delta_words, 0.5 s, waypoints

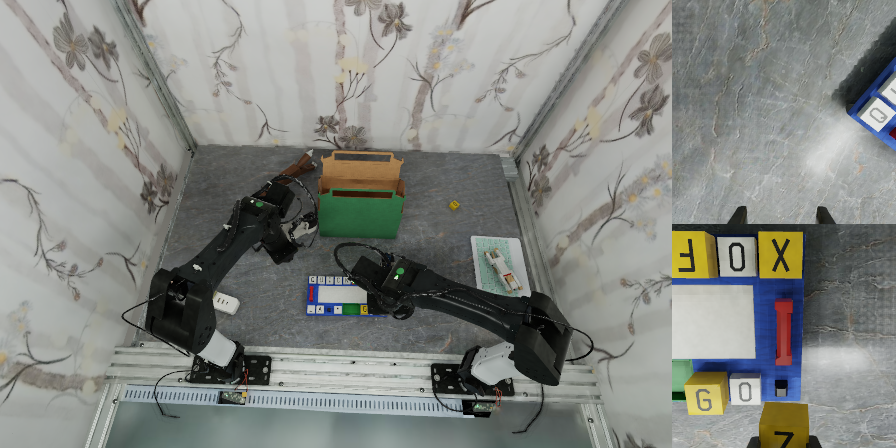R 126 883 272, 2 99 15, 100 -2 -2, 21. L -135 856 406, 15 99 8, 57 -2 -82, 34. Camera 974, 0 86 50, 100 0 0

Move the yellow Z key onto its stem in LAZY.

R left 69 up 19 away 2 tipaway 1 ccw 1 tipleft 1 close 21 L left 36 down 1 away 17 ccw 7 open 1
